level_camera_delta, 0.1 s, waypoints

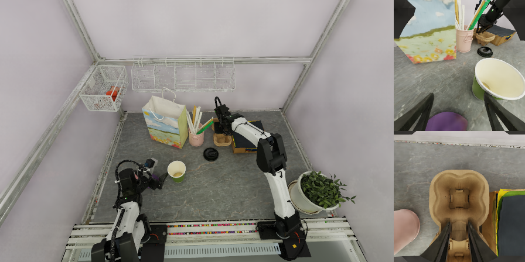R 148 806 658, -3 86 51, 100 -1 7, 32. L -187 778 377, 48 39 79, 85 -1 -52, 91. Camera 875, 0 78 63, 100 0 0

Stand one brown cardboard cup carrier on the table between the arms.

R500470500501500500497 L495495475499509500501
